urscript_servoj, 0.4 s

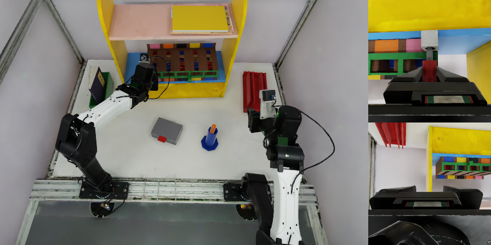R joints -4 36 56 -46 -13 -6, 232 -286 309, 89 15 -42, -17 99 0, 47. L joints -27 97 75 -13 -22 -15, 455 130 219, 85 -2 -52, 3 100 1, 22. Camera -198 -24 969, 49 -1 -87, 1 -100 1
servoj([-0.0710, 0.6311, 0.9745, -0.7964, -0.2243, -0.1127]) # right
rq_move(125) # right
servoj([-0.4787, 1.6858, 1.3005, -0.2323, -0.3805, -0.2629]) # left
rq_move(196) # left

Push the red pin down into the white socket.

rq_move(123) # right
servoj([-0.4788, 1.7229, 1.1766, -0.0649, -0.3797, -0.2661]) # left
rq_move(212) # left
